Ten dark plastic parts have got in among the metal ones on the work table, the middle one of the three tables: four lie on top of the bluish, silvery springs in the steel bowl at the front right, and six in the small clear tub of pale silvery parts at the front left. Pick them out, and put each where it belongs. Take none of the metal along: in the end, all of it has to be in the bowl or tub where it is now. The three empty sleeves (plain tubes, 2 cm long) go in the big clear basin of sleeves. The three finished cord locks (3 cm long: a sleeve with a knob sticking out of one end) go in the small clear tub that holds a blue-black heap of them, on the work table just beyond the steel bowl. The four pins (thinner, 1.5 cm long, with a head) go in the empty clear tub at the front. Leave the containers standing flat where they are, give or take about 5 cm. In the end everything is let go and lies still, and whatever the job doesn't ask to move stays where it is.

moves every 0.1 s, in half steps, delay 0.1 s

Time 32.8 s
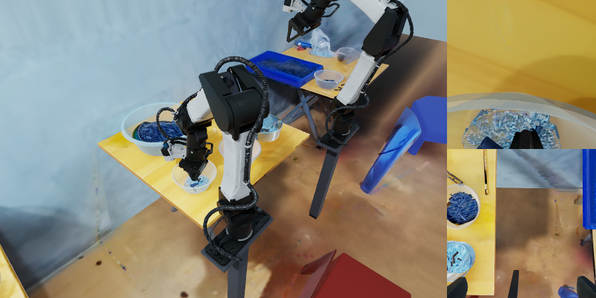C538 R570591536464587534567499574094 L477668420490599503537500593008

L503496498503500501493
L501486502506500503493
L501468502508500502493
L499450503509500504493
L499432503509500504493
L503420501505500502493
L504432495
L508450489
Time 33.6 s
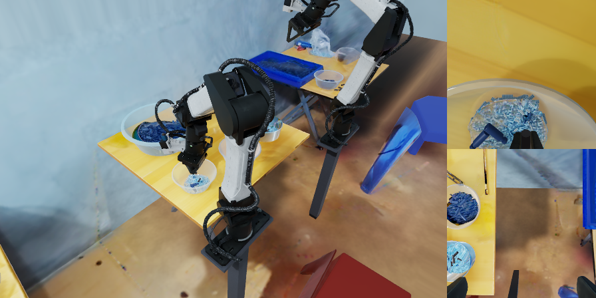C538 R570591536464587534567499574094 L475660423488599507537497593008

L512468484
L509474488
L505476493
L503474498
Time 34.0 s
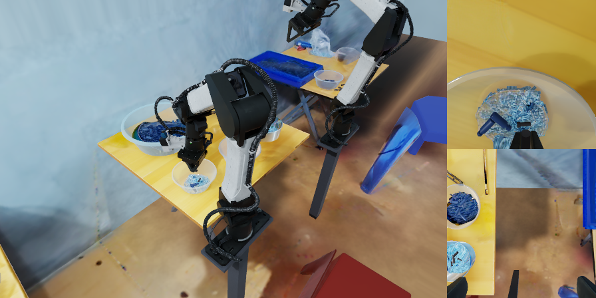C538 R570591536464587534567499574094 L476658421490599505537499593008

L502474499
L502474499
L502480499
L502488499
